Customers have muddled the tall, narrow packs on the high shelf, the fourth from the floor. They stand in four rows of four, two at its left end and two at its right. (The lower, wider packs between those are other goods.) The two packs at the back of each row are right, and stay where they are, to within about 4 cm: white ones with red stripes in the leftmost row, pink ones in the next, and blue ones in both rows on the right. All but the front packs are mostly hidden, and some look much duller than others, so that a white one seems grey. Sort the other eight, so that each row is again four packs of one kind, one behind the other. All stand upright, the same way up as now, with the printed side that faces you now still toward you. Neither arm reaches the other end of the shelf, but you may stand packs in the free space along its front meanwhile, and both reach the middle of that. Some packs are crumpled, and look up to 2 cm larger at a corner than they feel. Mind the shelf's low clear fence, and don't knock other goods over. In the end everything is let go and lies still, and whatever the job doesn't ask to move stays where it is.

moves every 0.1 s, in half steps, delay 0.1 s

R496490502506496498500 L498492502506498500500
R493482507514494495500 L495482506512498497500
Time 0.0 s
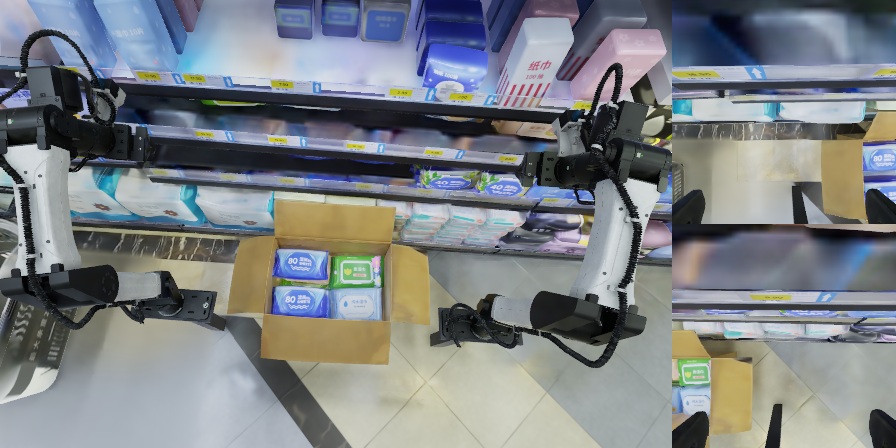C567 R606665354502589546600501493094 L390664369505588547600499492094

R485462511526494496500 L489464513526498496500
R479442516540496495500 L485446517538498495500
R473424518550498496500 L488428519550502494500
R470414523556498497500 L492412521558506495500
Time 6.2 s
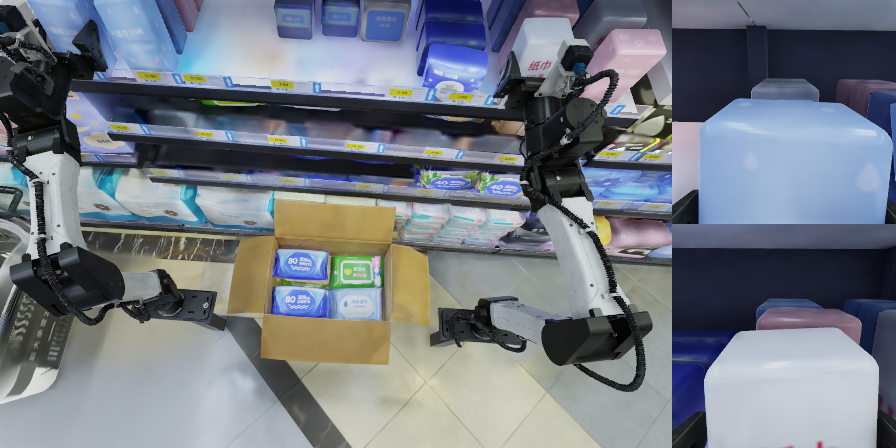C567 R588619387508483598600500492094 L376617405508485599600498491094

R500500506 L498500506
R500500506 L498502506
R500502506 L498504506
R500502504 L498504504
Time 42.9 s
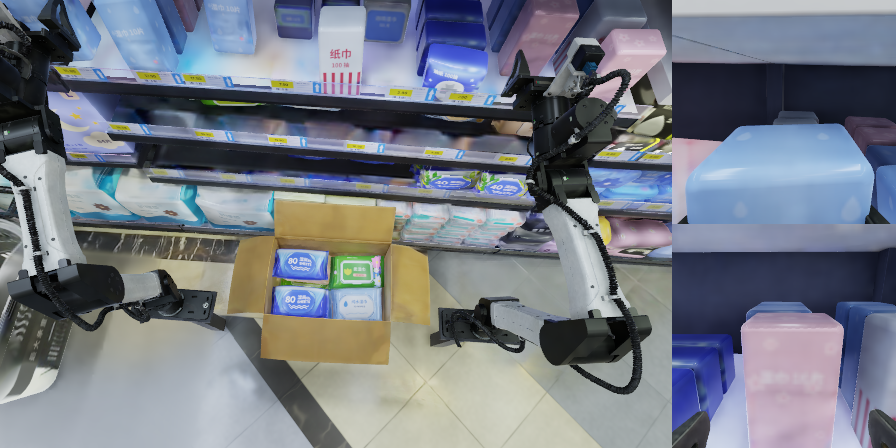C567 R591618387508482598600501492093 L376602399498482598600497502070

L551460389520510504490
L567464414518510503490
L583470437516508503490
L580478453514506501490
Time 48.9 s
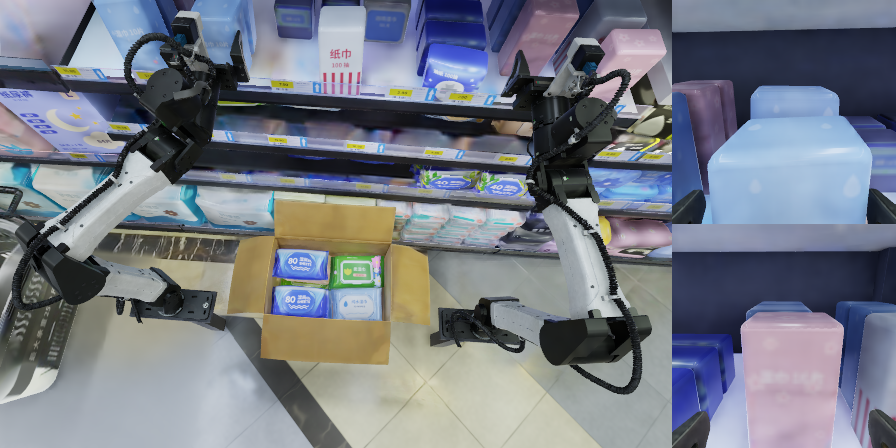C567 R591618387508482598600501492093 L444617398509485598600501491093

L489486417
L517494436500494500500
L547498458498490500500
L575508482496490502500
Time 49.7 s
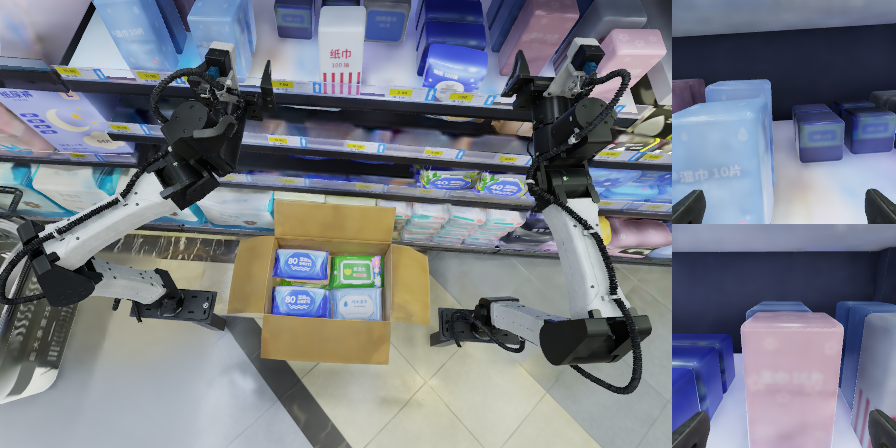C567 R591618387508482598600501492093 L460618383513487598599505487093

L576478492505488490500
L580484491503490492500
L582490491501490492500
L582492491501490492500
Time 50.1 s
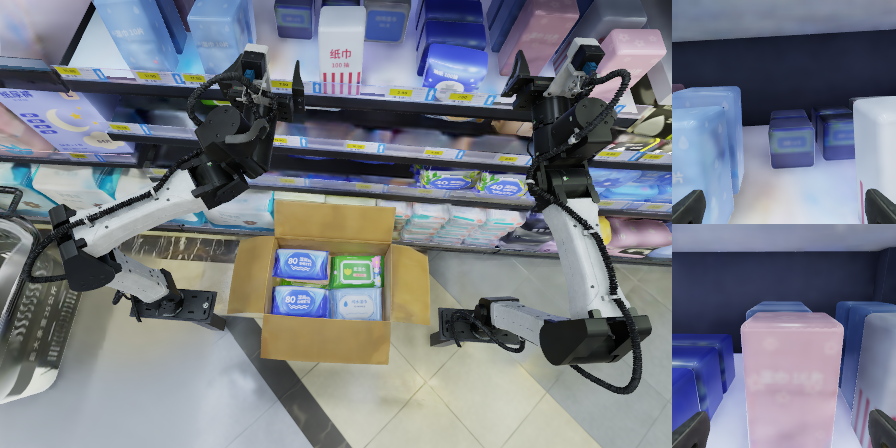C567 R591618387508482598600501492093 L473617382512485598599505488093

L586494491501492492500
L582500491500492494500
L576502492500492494500
L559502491500492494500
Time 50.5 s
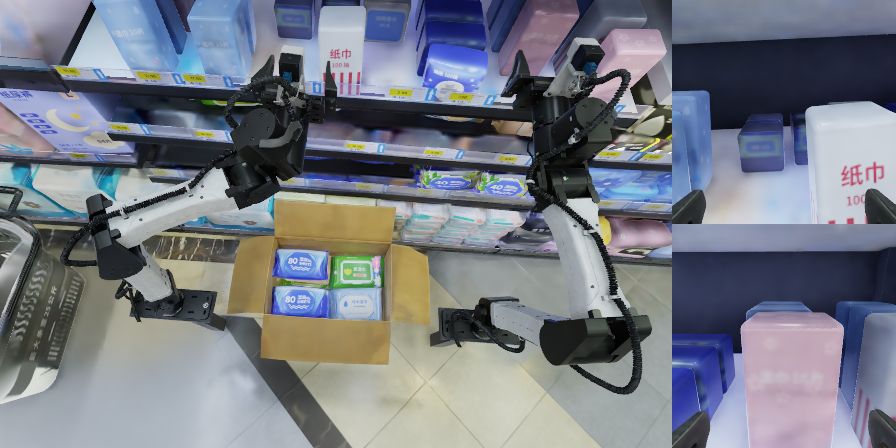C567 R591618387508482598600501492093 L486616380511484598599504489093

L552504494500494496500
L546504494500494496500
L544506494498494496500
L542510495498496496500
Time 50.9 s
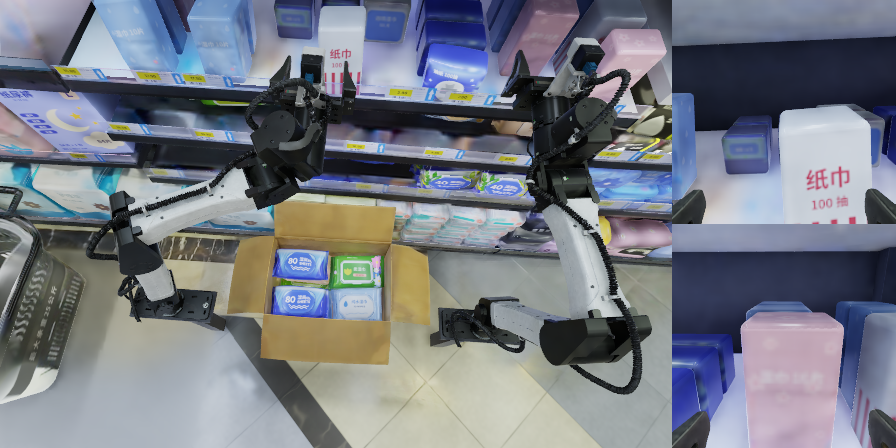C567 R591618387508482598600501492093 L493615380510484598600503491093

L540514495
L538516495
L538514495
L538516495
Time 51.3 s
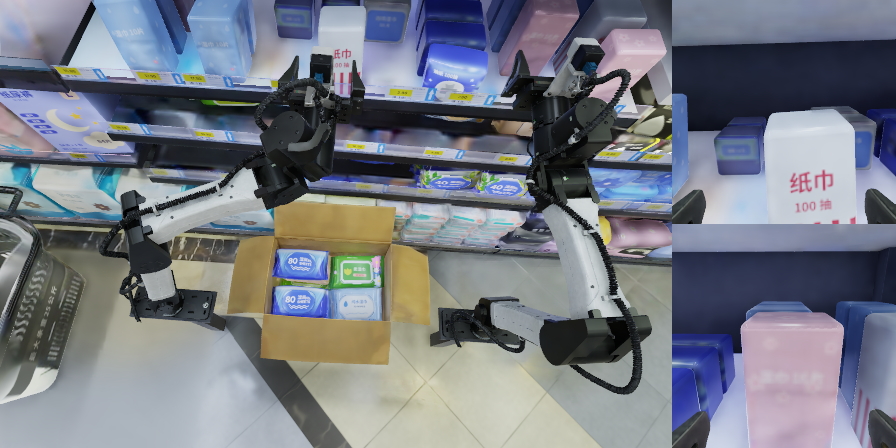C567 R591618387508482598600501492093 L496615379509483598600502491093

L538516495
L532518495
L528518496
L522518496
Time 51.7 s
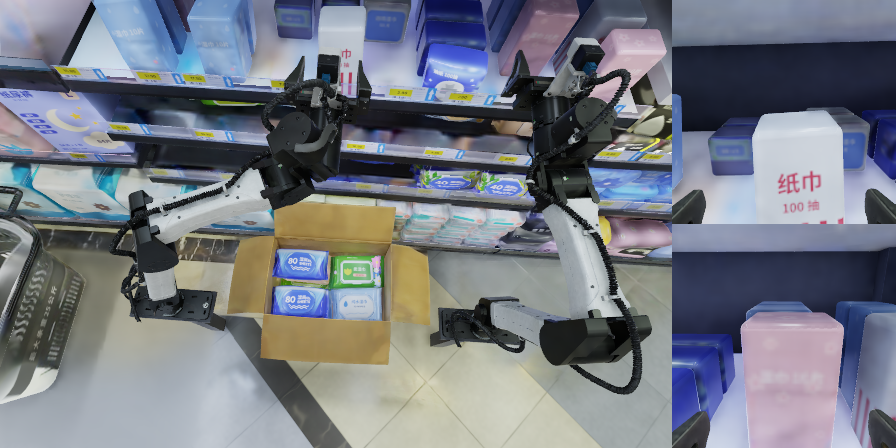C567 R591618387508482598600501492093 L498614379509483598600502491093

L522516498
L522516498
L522516498
L520518496
L514514497
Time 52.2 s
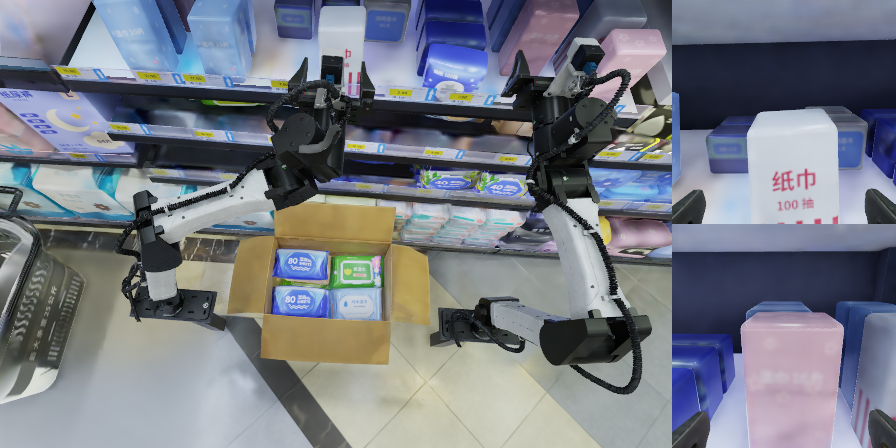C567 R591618387508482598600501492093 L500616379509484598600502492093

L504504500
L496494500
L494492500
L496494500
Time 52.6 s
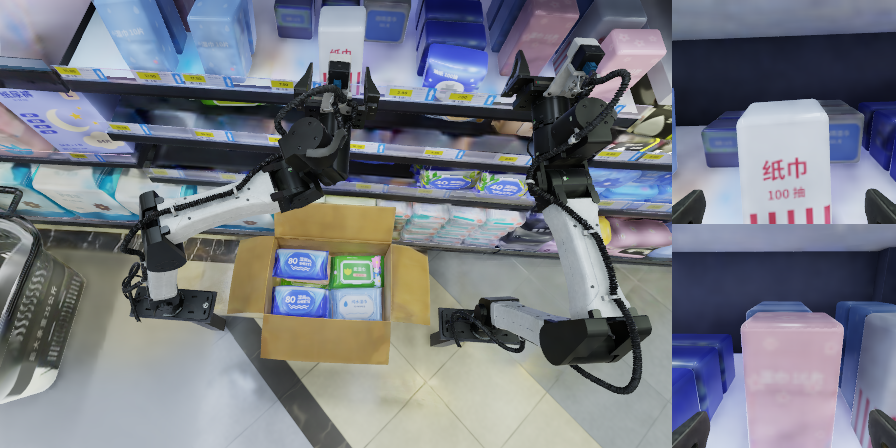C567 R591618387508482598600501492093 L502617378508485598600502492093

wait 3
R503504516 L499502512
R509506531 L502504522
R510504547 L503504538
R509496555 L508506552
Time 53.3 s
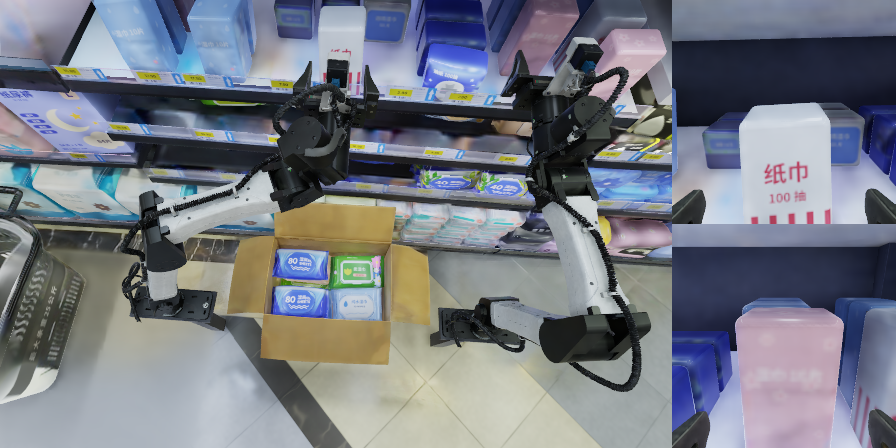C567 R592619388509483598600500491093 L501616378508484598600501492093

R499482536506496502500 L512514547
R495474516510496501500 L517520531499504508500
R494470500512496501500 L521522512499506508500
R496470498512496501500 L523518506499508508500
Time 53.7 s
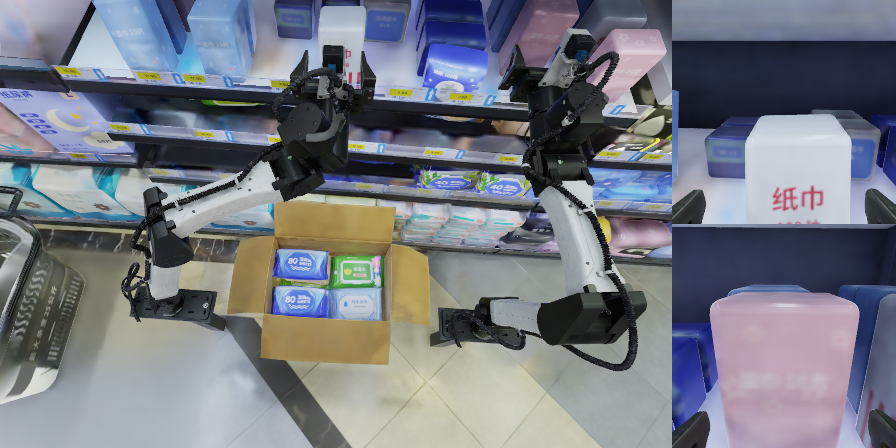C567 R593622395510487599600500490093 L500615384504483599600498495093

R496472498510496501500 L521516506499508508500
R496474498510496501500 L521516506499508508500
R497478510508496501500 L519516507498506506500
R500486524506498502500 L512512505498504504500
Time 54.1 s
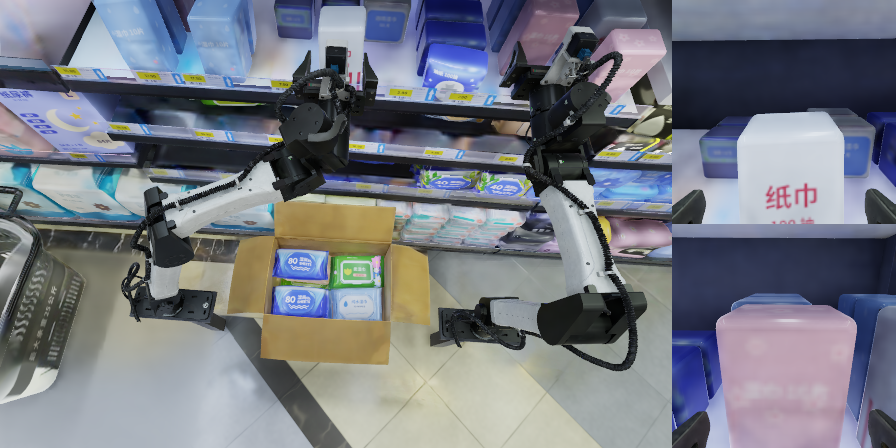C567 R593619395509484598600500491093 L501616384507484598600500493093

R501498540 L507508515
R502504548 L500502524
R502506548 L497496534
R503502542 L495494539
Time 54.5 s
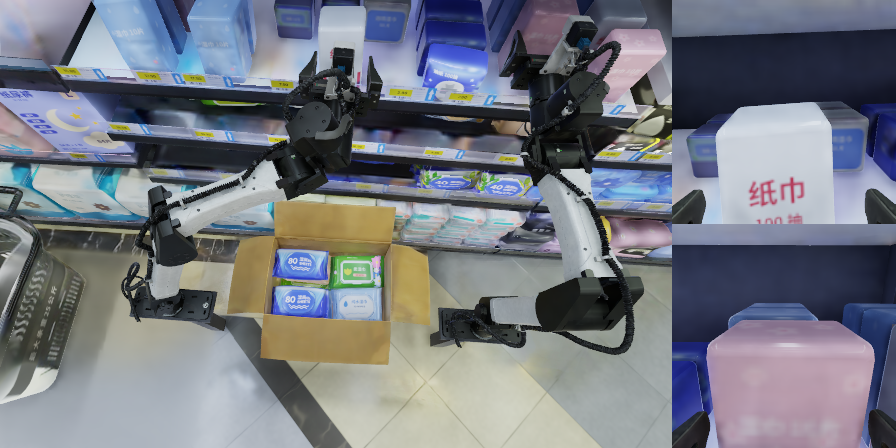C567 R593618401509482598600500491093 L503618386509485598600502491093

R503500534 L497494534
R502500520 L498496520
R501502510 L497496514
R500504504 L497494514
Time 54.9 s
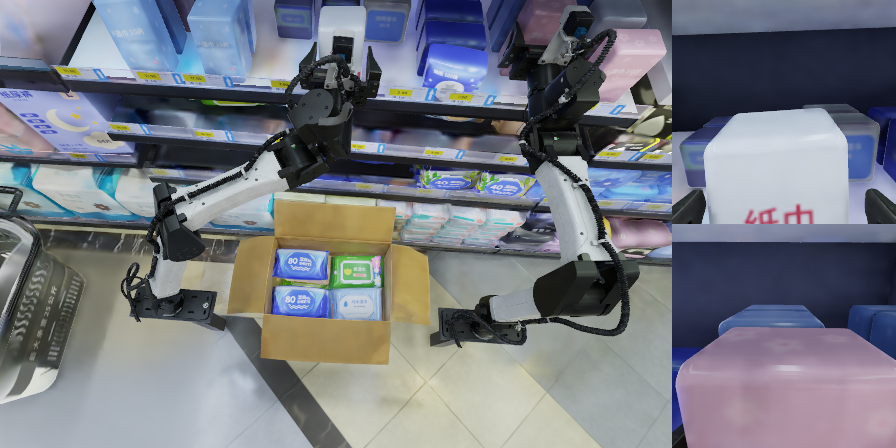C567 R593618405509482598600500491093 L503618392509485598600502492093

R500504504 L495492518
R500504504 L494494521
R500504504 L494496521
R500504504 L495496516
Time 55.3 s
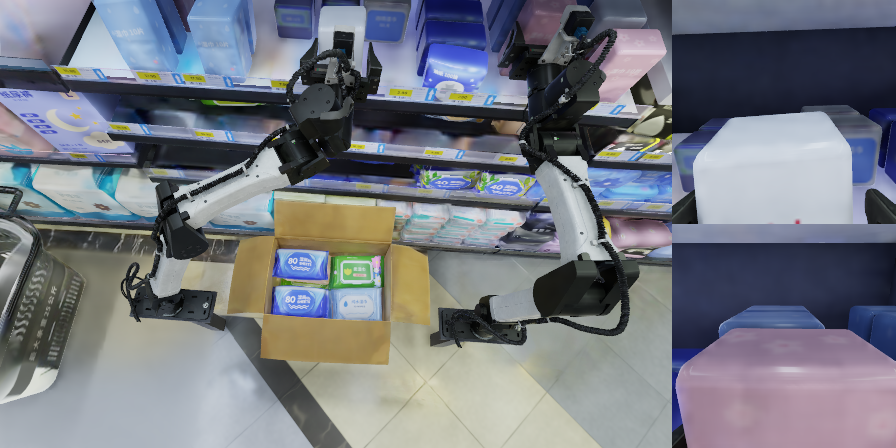C567 R593618406508482598600500492093 L504618394509485598600502491093

R500504502 L495494510
L494494504
L494494502
L494492502
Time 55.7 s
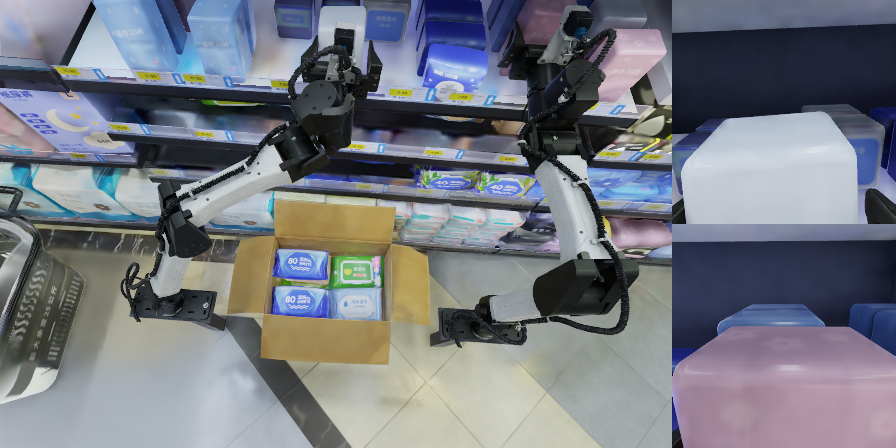C567 R593618406508482598600501492093 L504618396510485598600503491093

L492492503
L492494501
L494496500
L494496500
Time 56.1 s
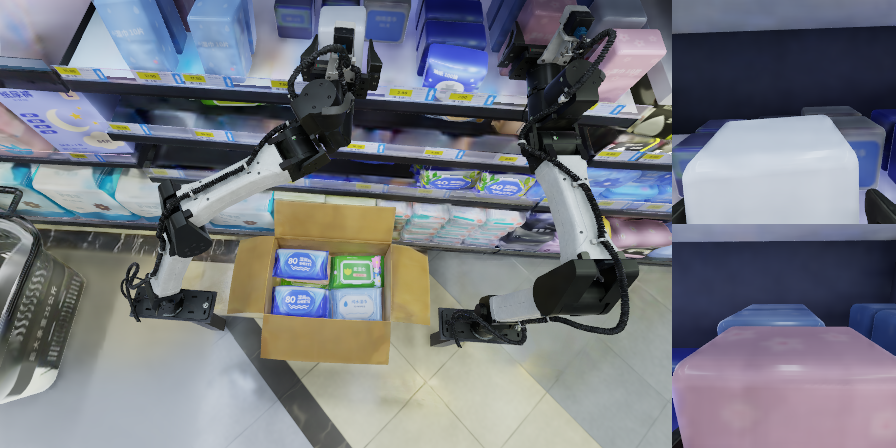C567 R593618406508482598600501492093 L504618396509485598600502491093

L496496500
L496496498
L496496498
L496496500
L496496500
L496496500
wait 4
R500500500500500500493 L498500498500498500493
R500498498500500498493 L498500498500498500493
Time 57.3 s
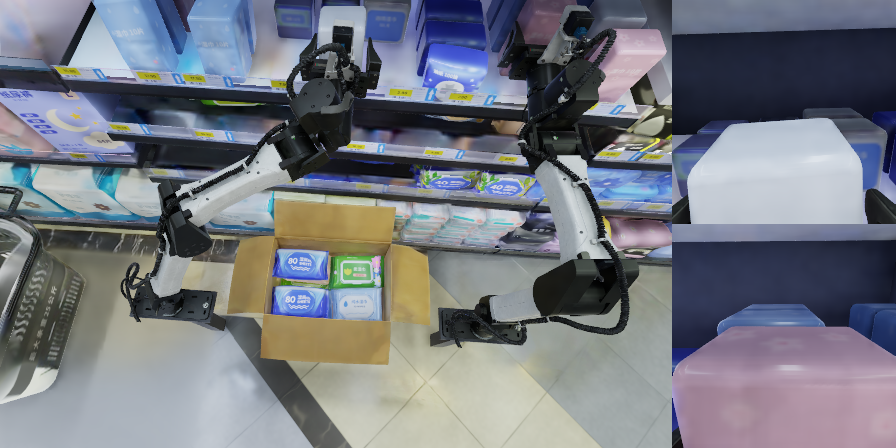C567 R593618406508482598600501492092 L503617396509485598600502491092

R500498498500500500486 L500498496500500500486
R500496496500500500486 L502496496500500500486
R499480492502500500486 L492482497502500500486
R499462488506500500486 L482464495506502502486
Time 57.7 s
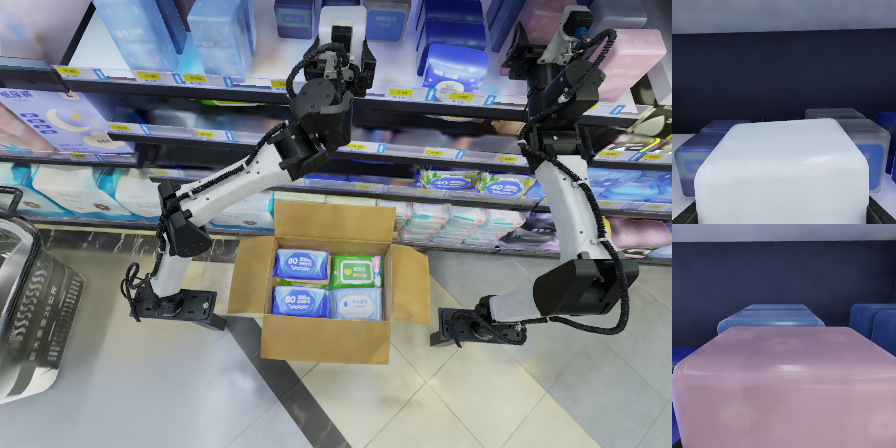C567 R593618406508482598600501492078 L503617396508485599600501492077

R499426464516500499486 L467426489512502501486
R497392440528500498486 L450388482518502501486
R494366406530500498486 L440362475522504498486
R494372408530500498493 L452380474522506494486
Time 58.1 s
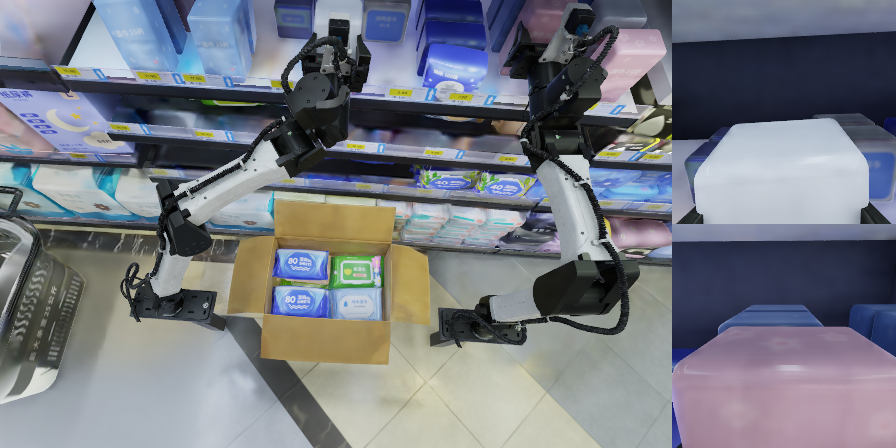C567 R593617405508483598600501492074 L500613397505483598600503495071

R495380416528500498493 L472418476516508499493
R492372398528500498493 L474418472516510501493
R489394391520500496490 L463416465516510501493
R488408375516500497490 L450414456516510497490
